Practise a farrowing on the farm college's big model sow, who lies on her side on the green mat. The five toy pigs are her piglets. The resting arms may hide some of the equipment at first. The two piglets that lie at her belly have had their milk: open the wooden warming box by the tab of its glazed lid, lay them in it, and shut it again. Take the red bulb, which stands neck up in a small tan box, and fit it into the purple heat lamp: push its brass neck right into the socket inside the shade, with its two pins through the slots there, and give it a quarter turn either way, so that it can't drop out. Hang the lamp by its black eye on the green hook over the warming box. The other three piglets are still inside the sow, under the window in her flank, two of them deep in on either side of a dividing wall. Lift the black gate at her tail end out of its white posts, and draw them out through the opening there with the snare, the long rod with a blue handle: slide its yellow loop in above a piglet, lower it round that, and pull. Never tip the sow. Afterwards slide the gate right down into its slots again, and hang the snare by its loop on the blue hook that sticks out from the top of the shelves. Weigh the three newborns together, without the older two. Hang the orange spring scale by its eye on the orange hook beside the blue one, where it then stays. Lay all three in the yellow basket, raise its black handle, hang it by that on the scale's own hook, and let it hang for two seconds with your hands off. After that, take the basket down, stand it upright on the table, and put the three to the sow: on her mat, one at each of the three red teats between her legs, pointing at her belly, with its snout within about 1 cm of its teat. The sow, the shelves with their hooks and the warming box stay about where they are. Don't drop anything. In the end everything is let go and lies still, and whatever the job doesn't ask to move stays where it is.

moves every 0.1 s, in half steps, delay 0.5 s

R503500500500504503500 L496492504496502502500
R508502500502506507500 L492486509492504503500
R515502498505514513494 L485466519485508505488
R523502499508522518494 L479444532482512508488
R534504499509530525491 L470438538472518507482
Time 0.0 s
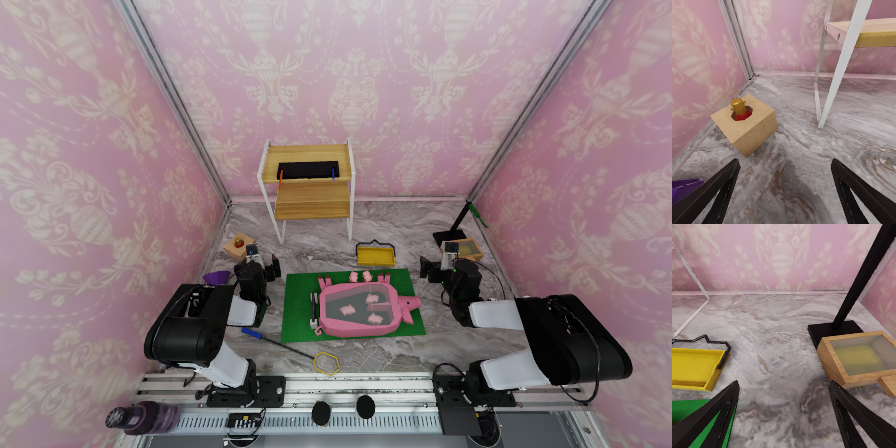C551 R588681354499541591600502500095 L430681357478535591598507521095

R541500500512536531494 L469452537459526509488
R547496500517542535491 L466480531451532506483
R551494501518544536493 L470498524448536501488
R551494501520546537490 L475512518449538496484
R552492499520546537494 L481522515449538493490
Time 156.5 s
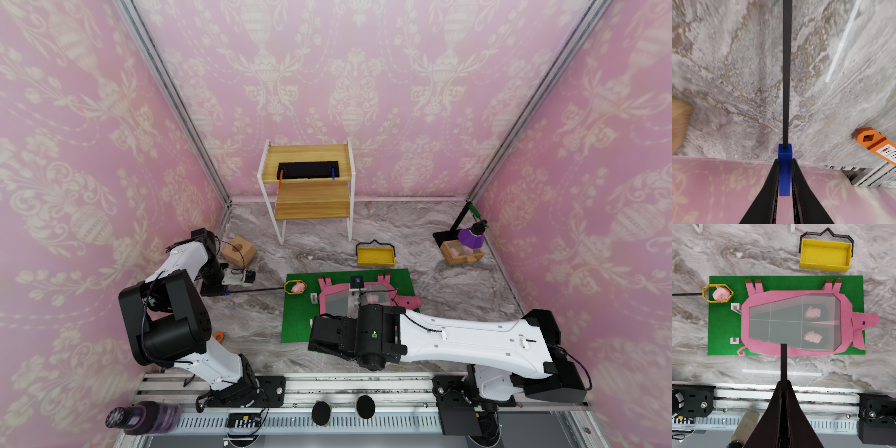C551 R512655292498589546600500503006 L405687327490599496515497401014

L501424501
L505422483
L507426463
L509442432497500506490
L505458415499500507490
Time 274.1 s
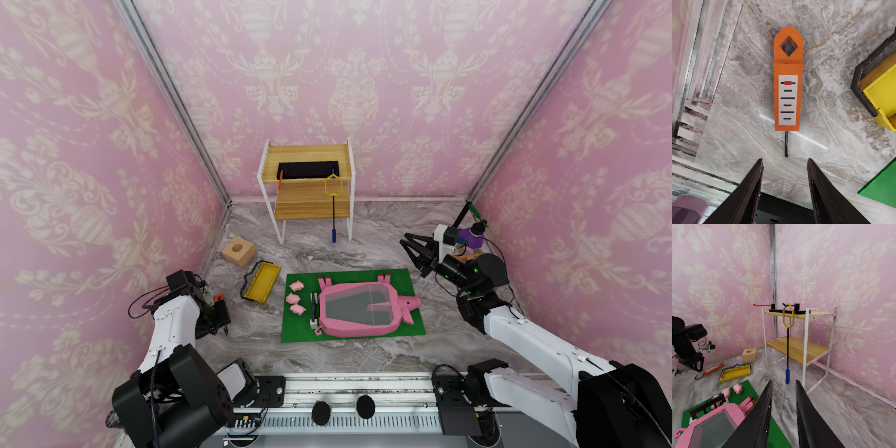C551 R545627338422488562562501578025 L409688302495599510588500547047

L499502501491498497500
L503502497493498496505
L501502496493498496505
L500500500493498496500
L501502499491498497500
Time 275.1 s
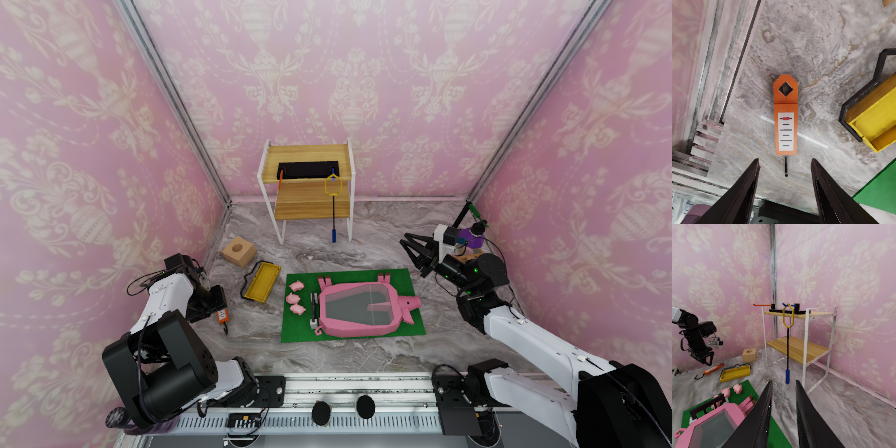C551 R545627338422488562562501578025 L404686312496600509589499545054

L508504486493498496500
L508504486493498496500
L508504486490498496500
L508504486491498497500
L508506486491498497500
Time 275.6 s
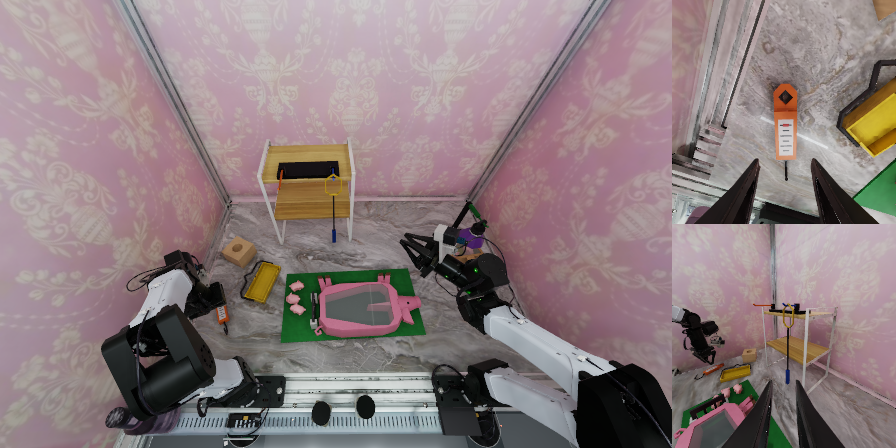C551 R545627338422488562562501578025 L403686314496600509590499545054

L509506484491498497500
L509506484490498496500
L511506483490498496500
L509506484490498496500
L509506484491498497500
L509506484491498497500
L509506484491498497500
L509504484491498497500
L509504484493498496500
L509504484493498496500
L508504486493498496500
L508504486493498496500
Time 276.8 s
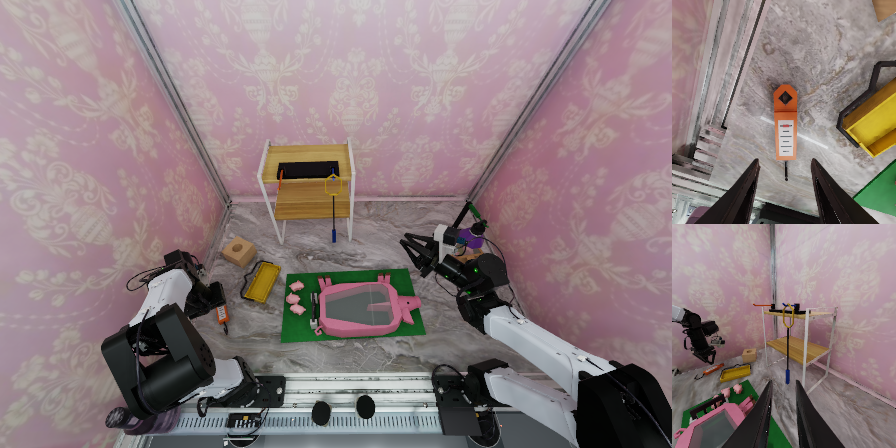C551 R545627338422488562562501578025 L403686314496600509590499545054

L508504486493498496500
L505504486493498499500
L507504487493498499500
L505504486494498497500
L507504487494498497500
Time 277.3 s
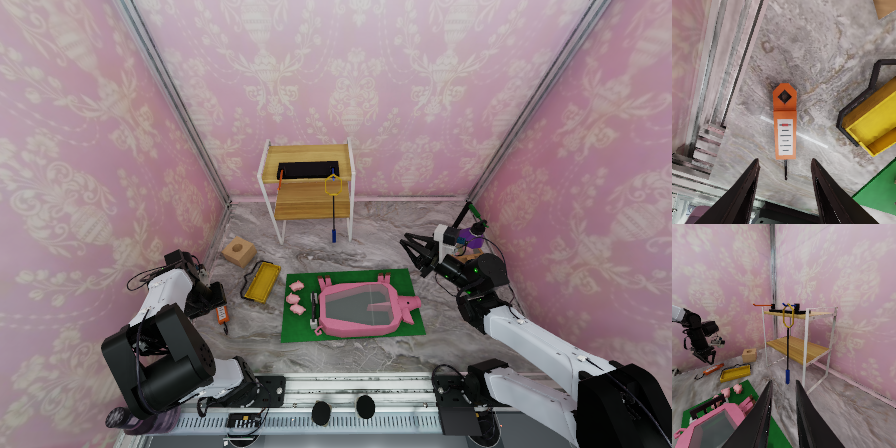C551 R545627338422488562562501578025 L404686314497600508590499544054

L507504487494498497500
L504514493494498497500
L500524497494498497500
L499534501494496497500
L499538504494496497500
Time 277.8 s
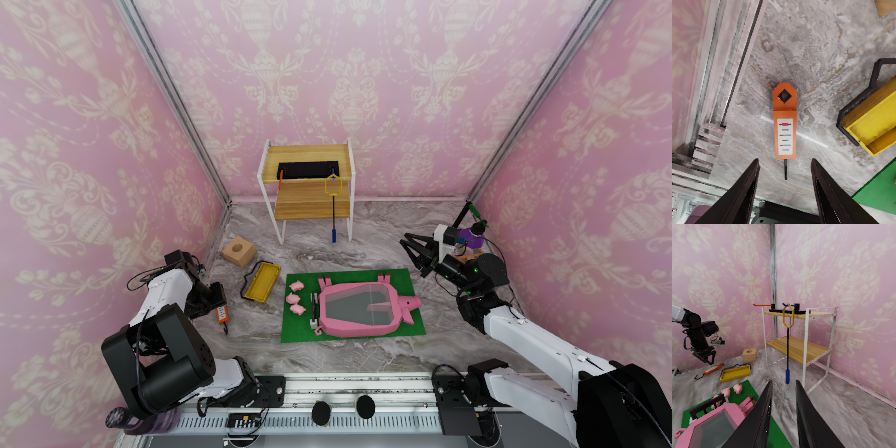C551 R545627338422488562562501578025 L404686314497600508590499545054

L499536501496496499500
L501534499
L504534493
L507534490494498497500
L508534488494498497500
L508532488494498497500
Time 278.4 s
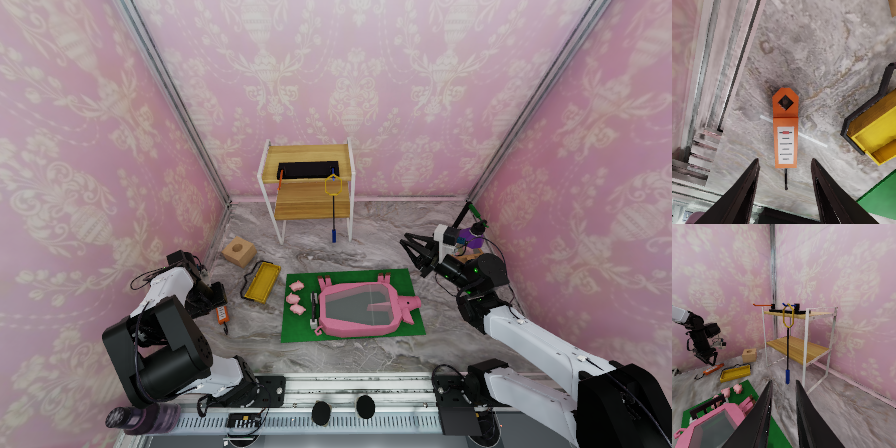C551 R545627338422488562562501578025 L403689315497600507589499545054

L508526488494498497500
L508524488493498499500
L509526487493498499500
L509526484494498497500
L509526481493498496500
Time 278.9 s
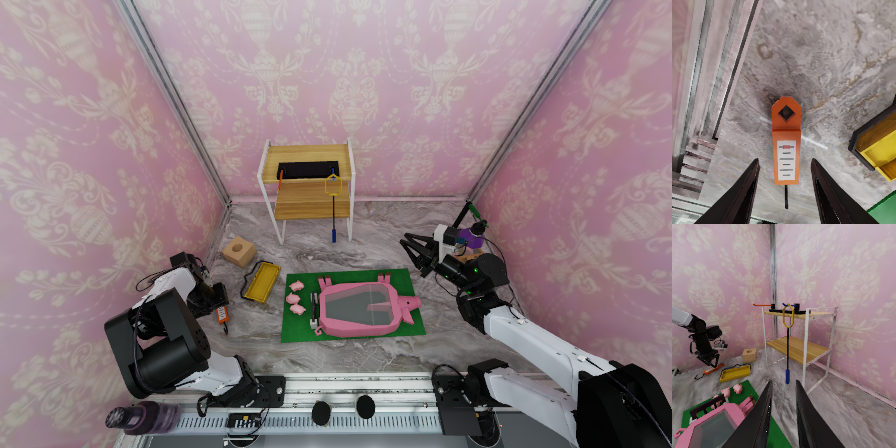C551 R545627338422488562562501578025 L402693316497600507589499545054

L508524483494498497500
L508524486493498499500
L509522484493498499500
L508520483493498496500
L509516481493498496500
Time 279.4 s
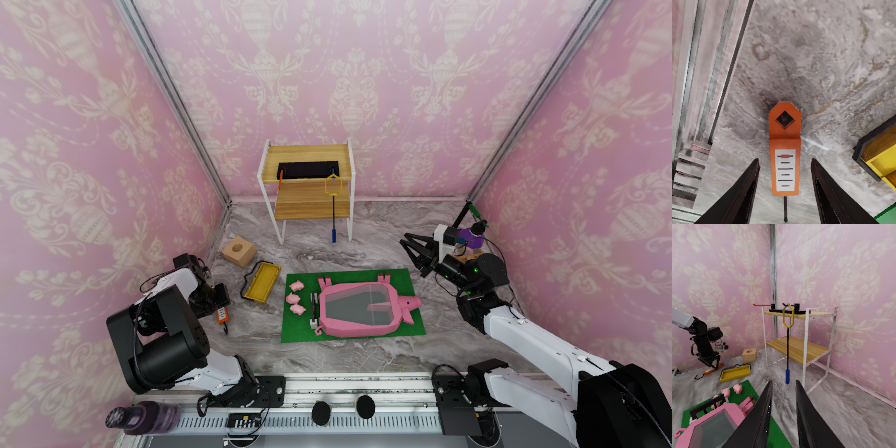C551 R545627338422488562562501578025 L402696317497600508589499545054

L509516481493498496500
L511514483491500497500
L509514481491498497500
L509514481491498497500
L509514481493498496500
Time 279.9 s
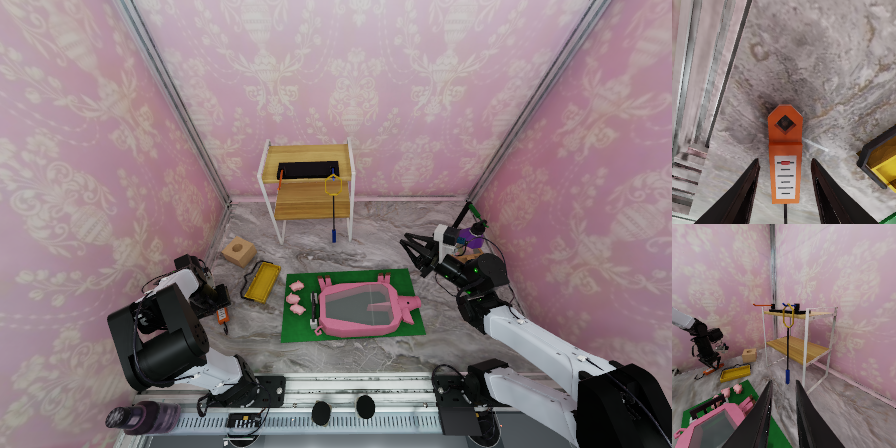C551 R545627338422488562562501578025 L402697317497600508589499545054

L509514481493498496500
L509514481493498496500
L509514481491498497500
L509514481491498497500
L509512484494498497500
L508510483494498497500
L506510484494498497500
L507508487
L507508487
L507508487
L507508487
L507508487
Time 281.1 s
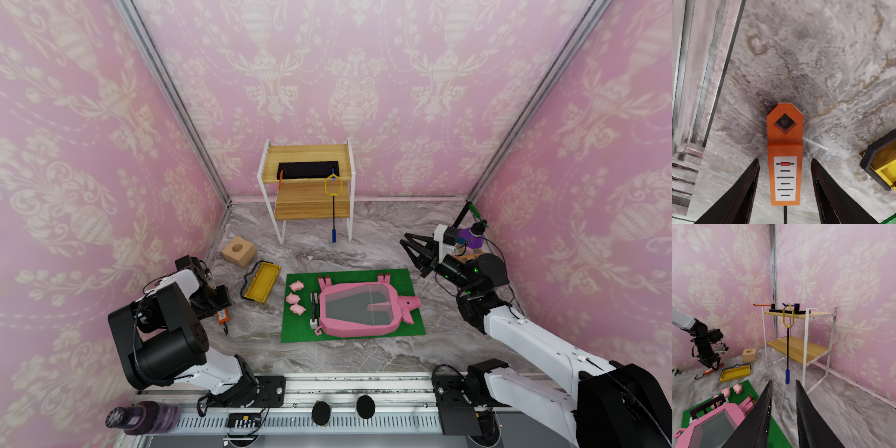C551 R545627338422488562562501578025 L402698316497600507589499545054

L507508487
L507508487
L507508487
L505508488
L504506490
L503504494
L501502496
hold
L501500496
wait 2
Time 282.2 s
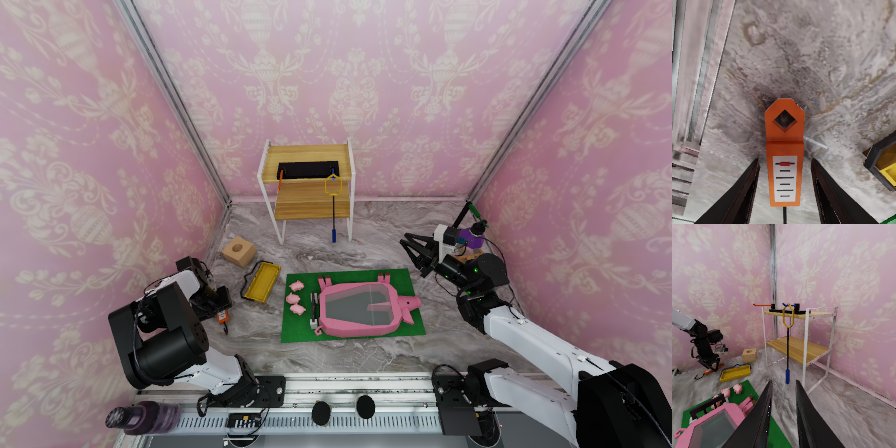C551 R545627338422488562562501578025 L403699315498600506589499546054

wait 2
L500500497499500501494
L500500497499500501494
L499500499499500501488
L499500499499500501488
L499500499500500500488
L500500500500500500488
L500500500500500500488
L500500500500502500488
L500500500500500500488
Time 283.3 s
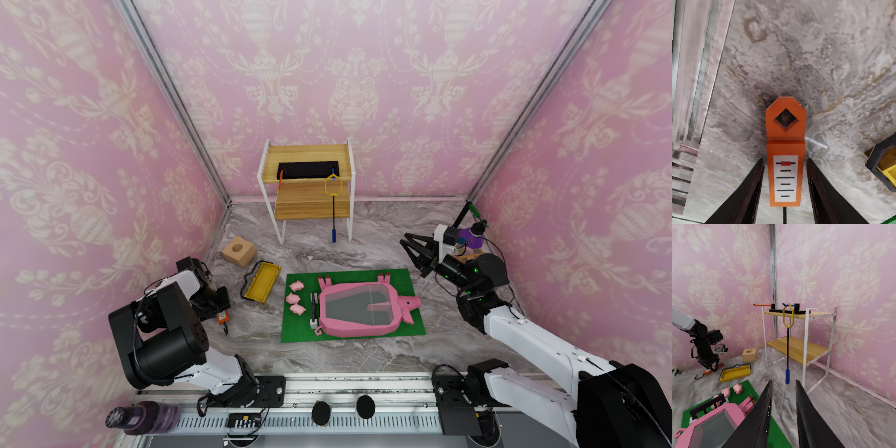C551 R545627338422488562562501578025 L403699315498600505589499546042

L500500500500500500494
L500500500500502500494
L500486500500502500494
L500470500500502500504
L501442501
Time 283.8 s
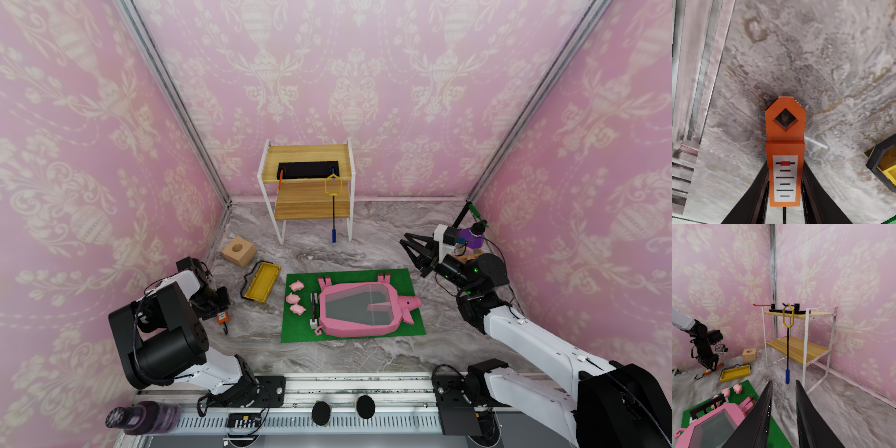C551 R545627338422488562562501578025 L403699315498600505589499546030

L500414503
L508392515514504505500
L519388518523504508500
L545400520533508509500
L556412528540510510500
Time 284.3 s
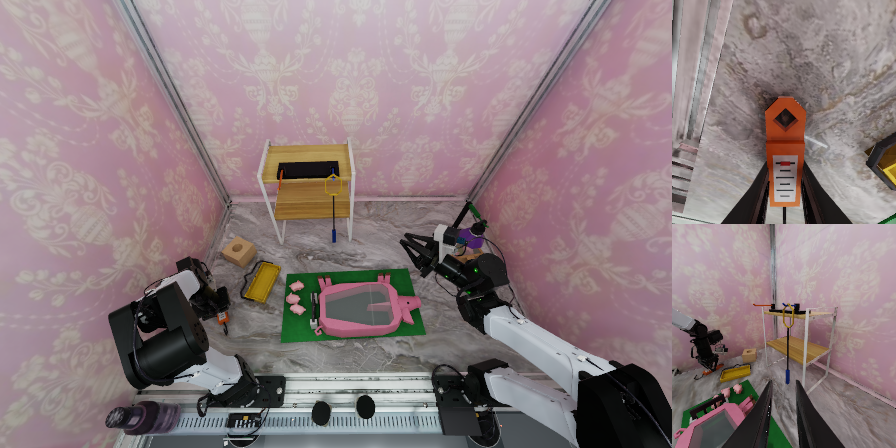C551 R545627338422488562562501578025 L404699314499600504589499546030

L565420536548510509500
L567430537551510509500
L561430543554508509500
L557424550558508511500
L556420554561506510500
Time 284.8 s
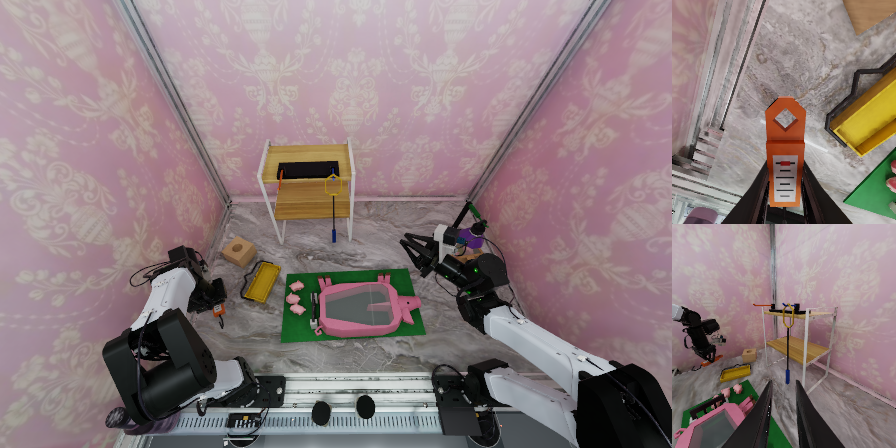C551 R545627338422488562562501578025 L406682317494599514590499543030

L553416555561506510500
L550414555563504512500
L547410555563504515500
L546408556566502514500
L543402556566502514500
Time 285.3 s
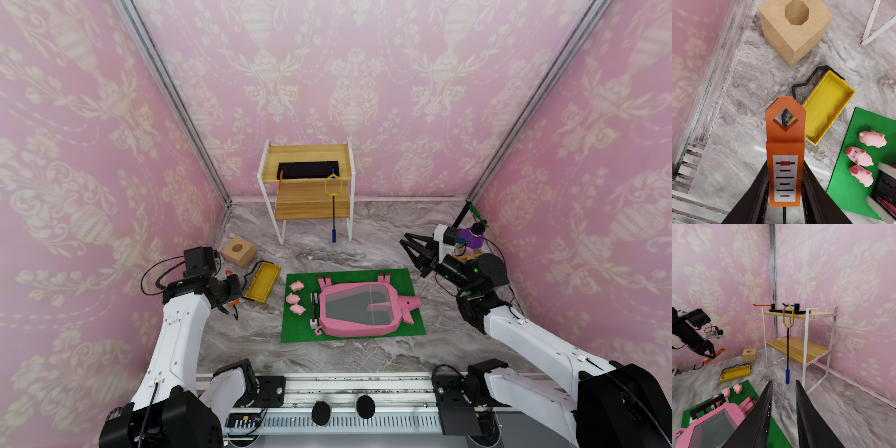C551 R545627338422488562562501578025 L420670321490590542594495534030

L543398556567500513500
L543392556570498513500
L545388555571498511500
L542384552573498510500
L540378551574498508500
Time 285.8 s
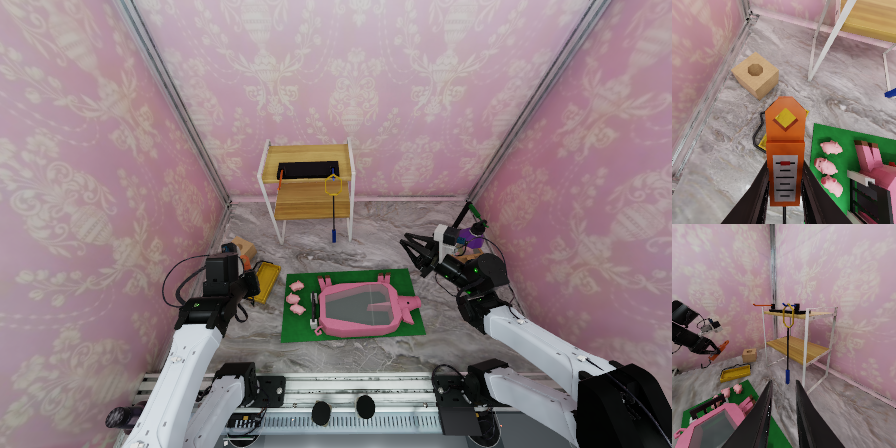C551 R545627338422488562562501578025 L434660328491572569597492521030

L540374548575500507500
L538378544572500507500
L538382541567500507500
L537384534563500506500
L534384528561502505500
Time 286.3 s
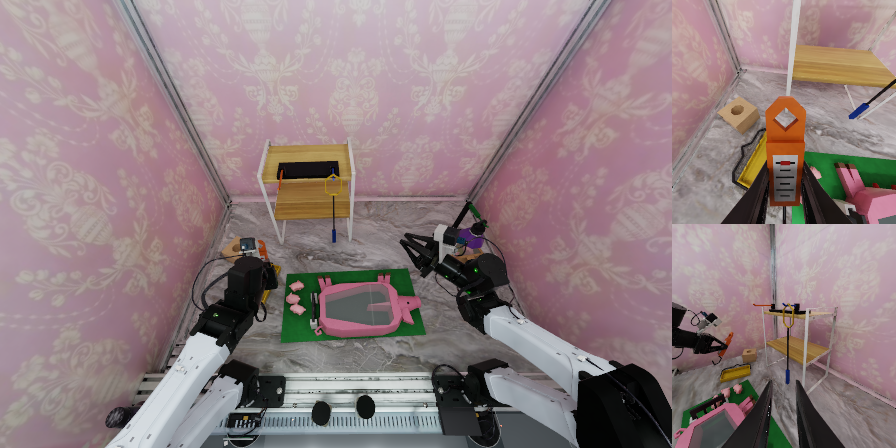C551 R545627338422488562562501578025 L447650336492547588599496511030

L528392523558502502500
L525400520554502501500
L519414523545500501500
L511424524538500500500
L503434517531500496500
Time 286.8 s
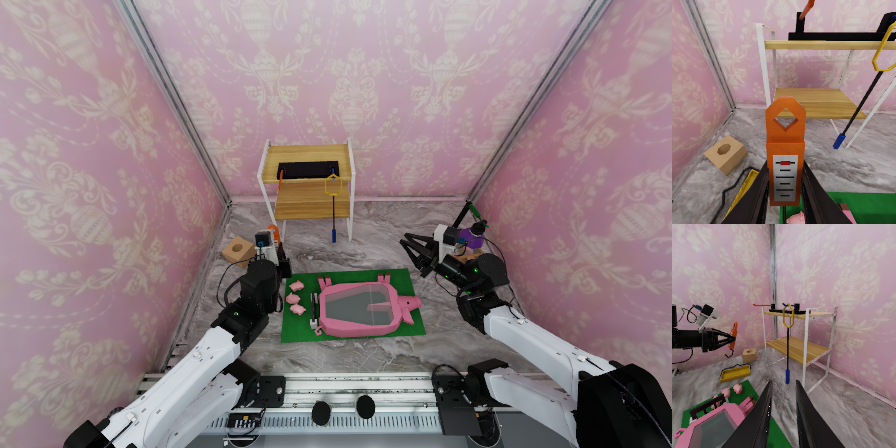C551 R545627338422488562562501578025 L457639343495519598600501505030

L499440516527500495500
L498444514524500495500
L496452516521500495500
L499452516518502495500
L502450515518504495500
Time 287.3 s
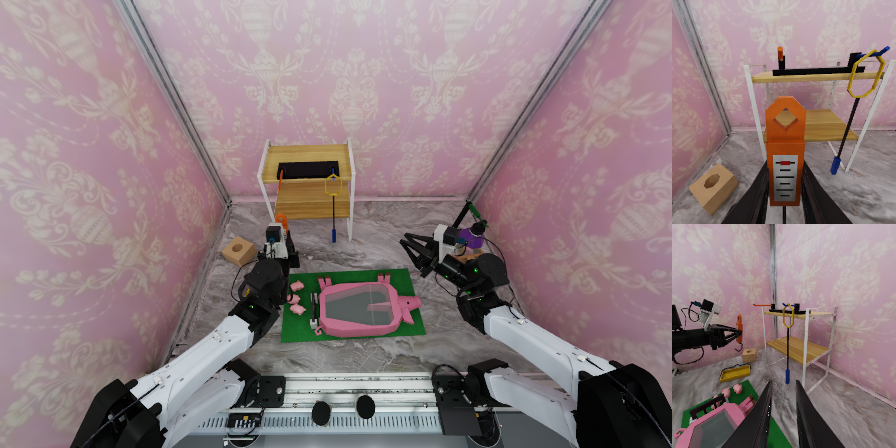C551 R545627338422488562562501578025 L462633349497502600600504503030

L503448517518504495500
L503444514521504495500
L505440510521504495500
L503436506522504493500
L503436503521502495500
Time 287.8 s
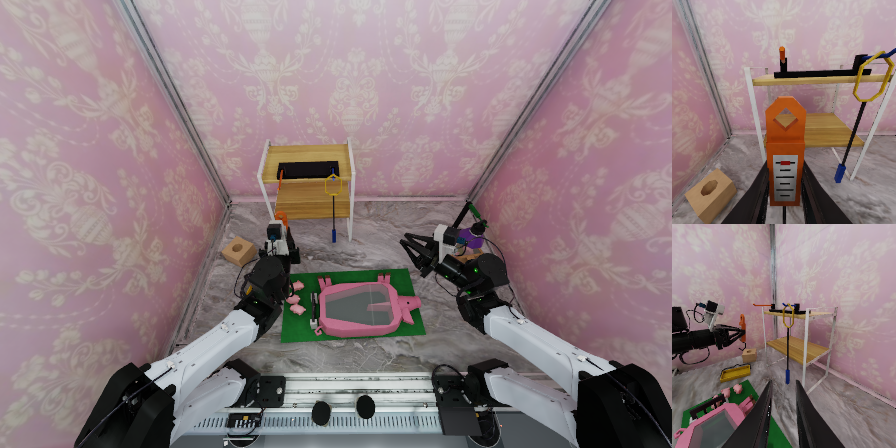C551 R545627338422488562562501578025 L461633352495500600600504505030

L503438503520502494500
L503440503518502495500
L503440503518502495500
L503442503518502495500
L503444503518502495500
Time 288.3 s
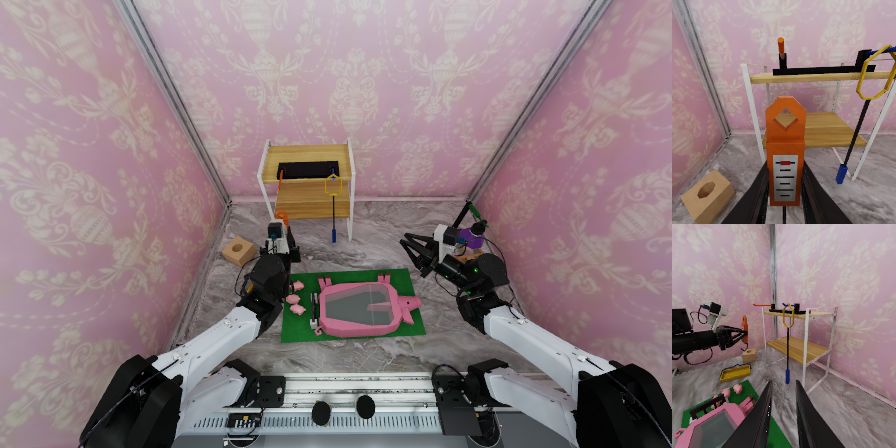C551 R545627338422488562562501578025 L461634353496500600600504504030

L503444503518502495500
L501444501518502495500
L501444501518502495500
L501444501518502495500
L501444501518502495500
L501444501518502495500
L501448501517502497500
L501460501514502497500
L501478499507502498500
L501488499
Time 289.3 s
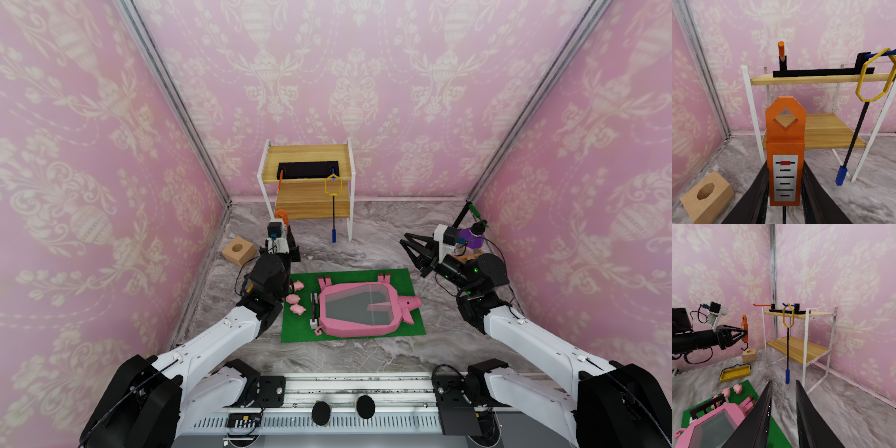C551 R545627338422488562562501578025 L461633354496499600600504504030

L500492500
L500492500
L499492499
L500494497
L500494497
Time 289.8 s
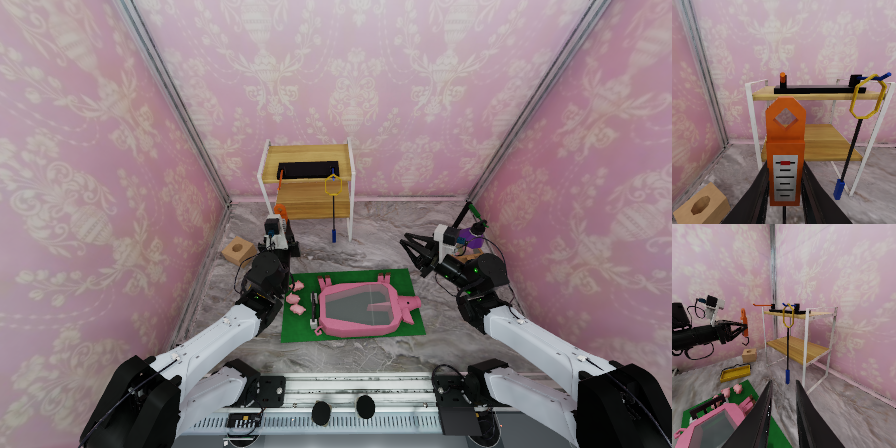C551 R545627338422488562562501578025 L461628354496493600600501504030

L500494497
L500494497
L500494497
L500494497
L501496499
L500498500
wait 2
L500488506
L498474511501498499500
L496468516
L496472519
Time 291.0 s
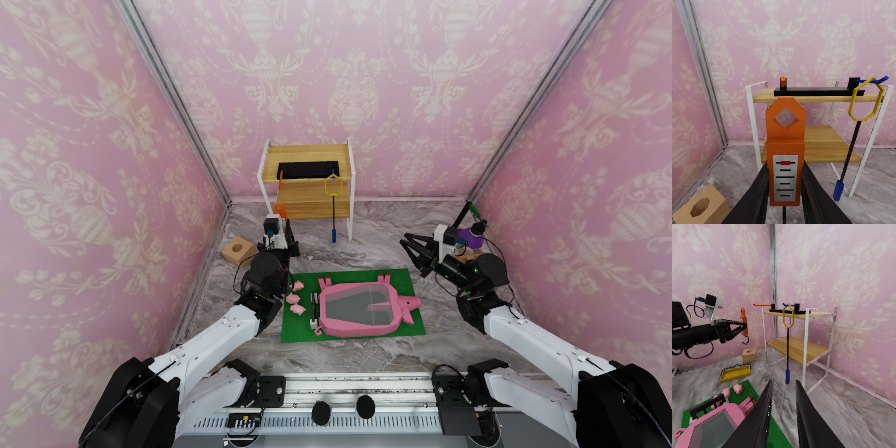C551 R545627338422488562562501578025 L461627354497492600600501503030

L497490521
L500502524493500502500
L502516521493502502500
L507524522492502503500
L507524522492502503500
L504518523493502502500
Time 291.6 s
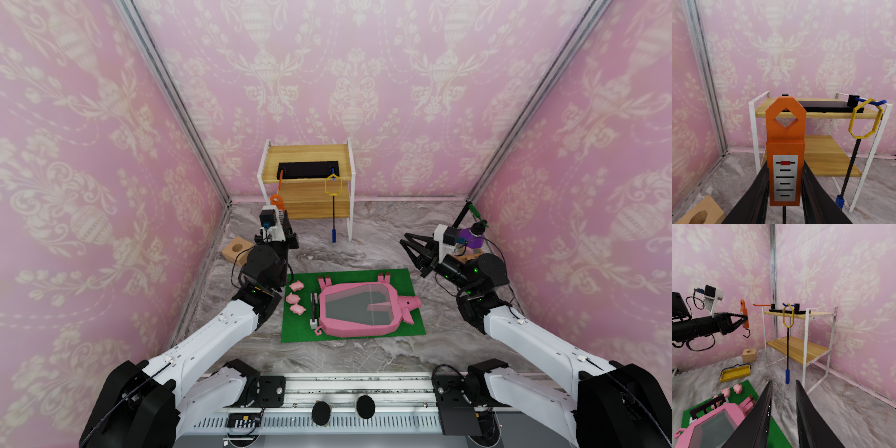C551 R545627338422488562562501578025 L461619356495488599600499504030

L502514524
L502514524
L505518521
L506518514
L505518510
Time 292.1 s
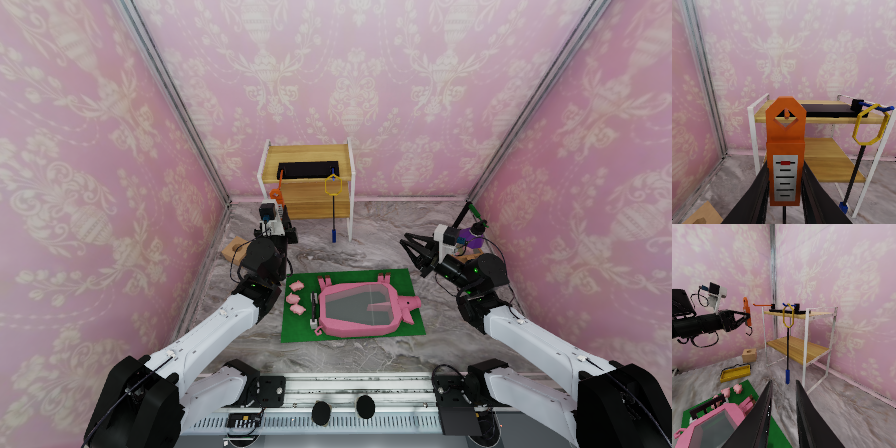C551 R545627338422488562562501578025 L460618359496488599600500504030

L503516508
L503518508
L503518508
L503518508
L503518508
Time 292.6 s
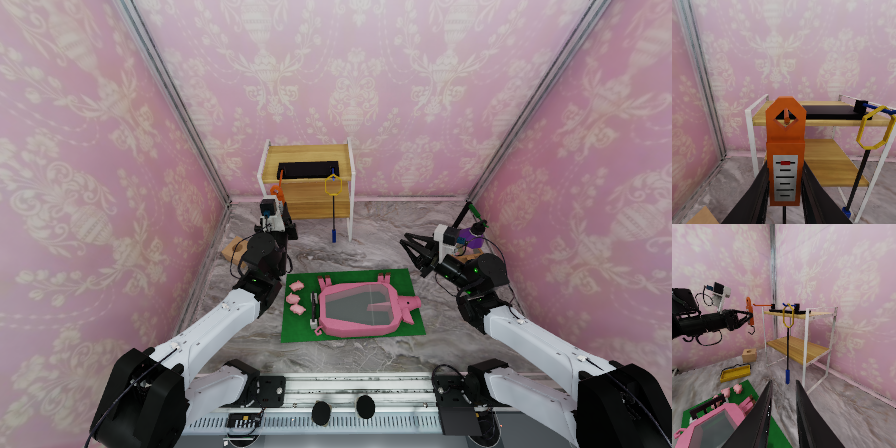C551 R545627338422488562562501578025 L460617361496489599600500504030

L502518507
L502514507
L500508503
L500506503
L500506503
L500506503
L500506503
L500506503
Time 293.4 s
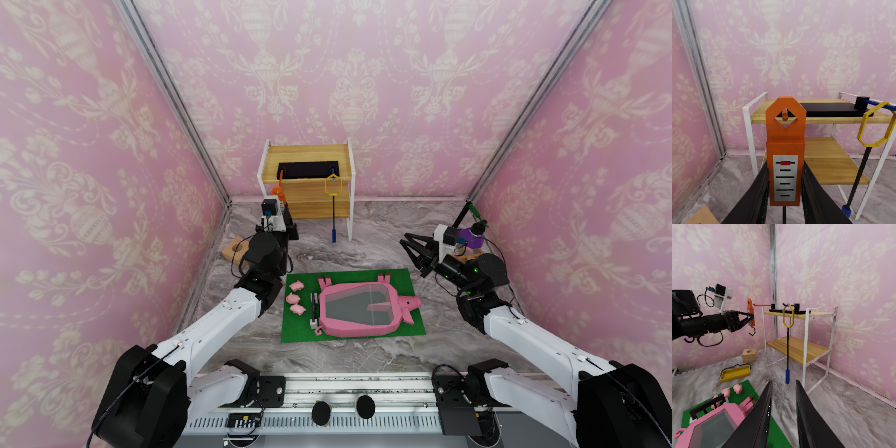C551 R545627338422488562562501578025 L461619362496490599600501504030

L501506501
L500506500
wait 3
L500504503
L500506508
L499508513
L501508514
L500500511
L500496511
L502496510
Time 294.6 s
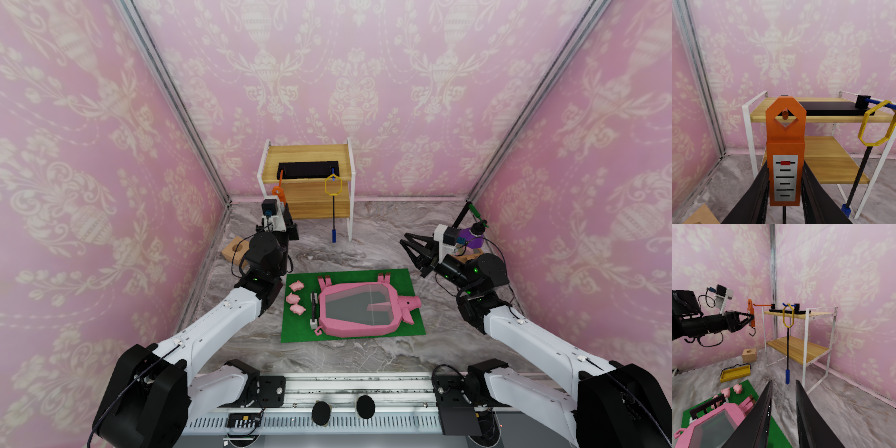C551 R545627338422488562562501578025 L461620362496491600600501504030

L502498507
L502500504
hold
hold
hold
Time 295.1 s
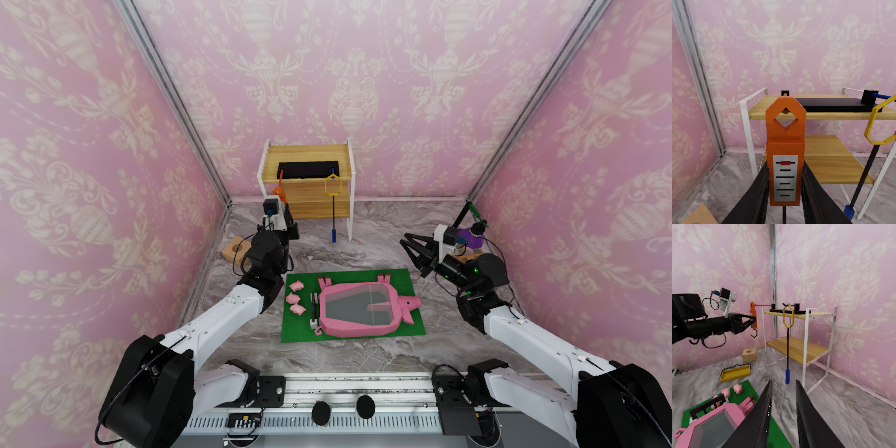C551 R545627338422488562562501578025 L460622365496492600600501504030

hold
hold
hold
hold
L501500499
L501498499
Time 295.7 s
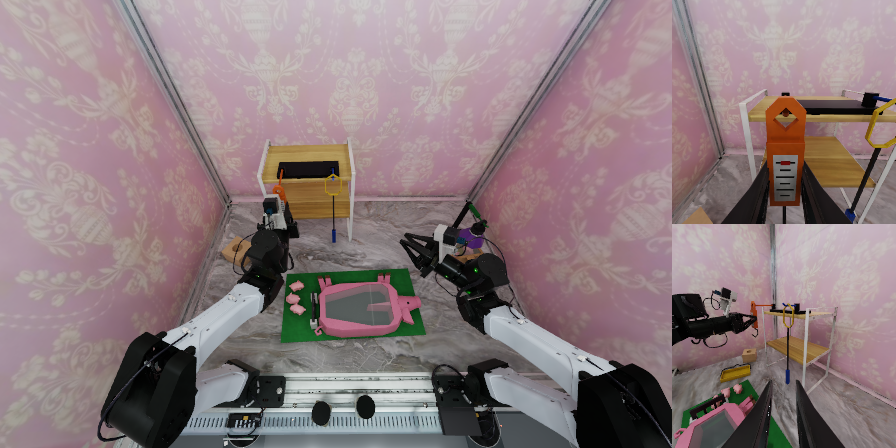C551 R545627338422488562562501578025 L460621365496491599600500504030

L500496500
L500494500
L500494500
L499496499
L499496501
L499498504
L499498507
L499498510
L499500510
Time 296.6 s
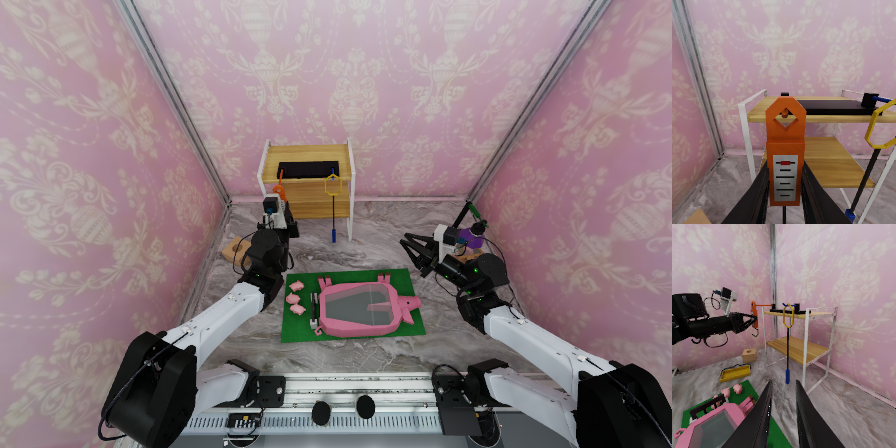C551 R545627338422488562562501578025 L460621366496491600600500504030

L500500508
L499500507
L499498507
L500498508
L502498510
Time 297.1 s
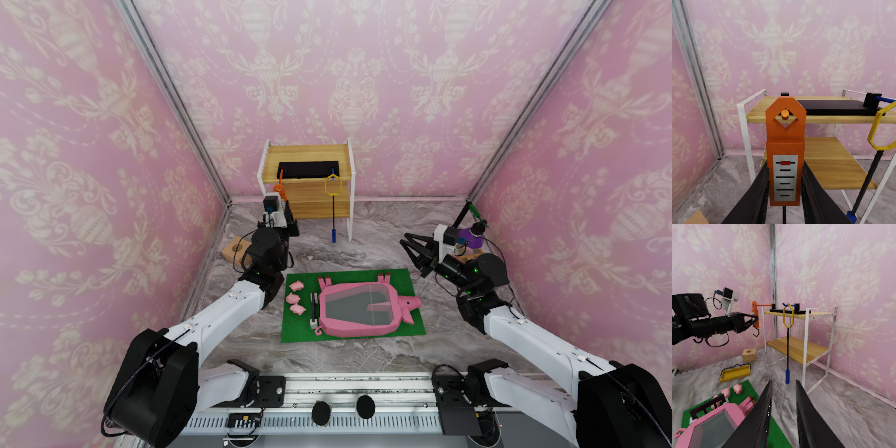C551 R545627338422488562562501578025 L460621367496491600600500504030

L502496510
L499496510
L500496506
L500496503
L500496500
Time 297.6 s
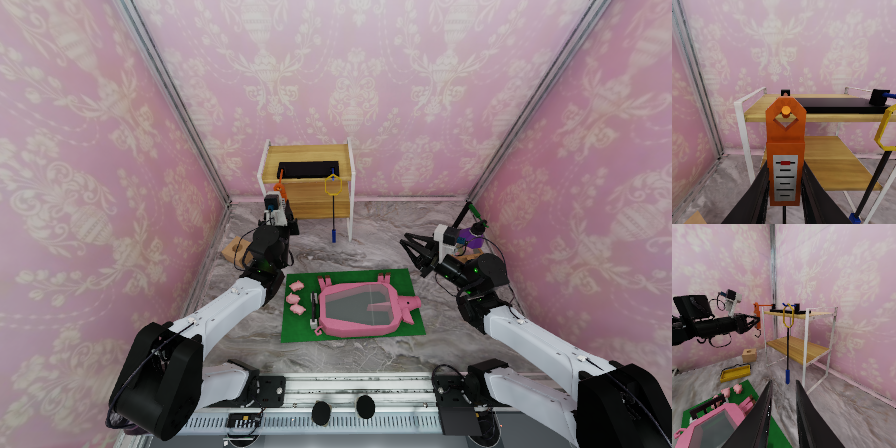C551 R545627338422488562562501578025 L460623369496492600600501504030

L500496500
hold
L500496500
L500496500
L500496500
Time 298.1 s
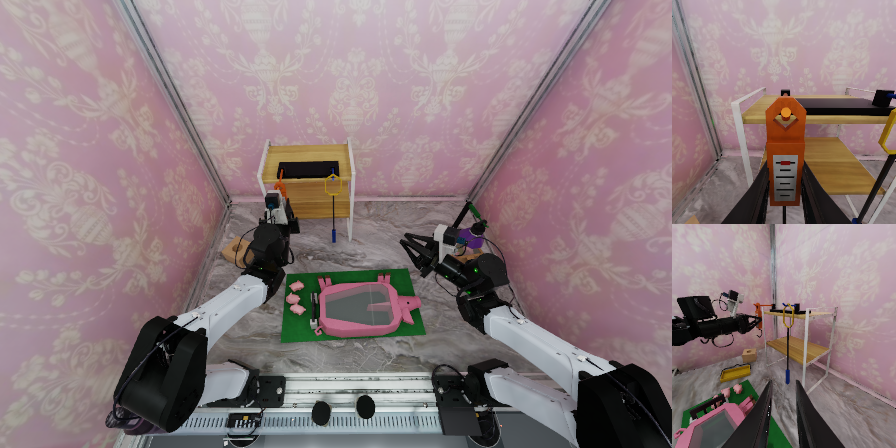C551 R545627338422488562562501578025 L460623370496492600600500504030

L500496500
L500496500
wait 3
L500496500501500499533
L500496500501500499533
L499498499501498499521
L499504499
L499506499
L499508499
L498510485
L499512469
L499518442496498502500
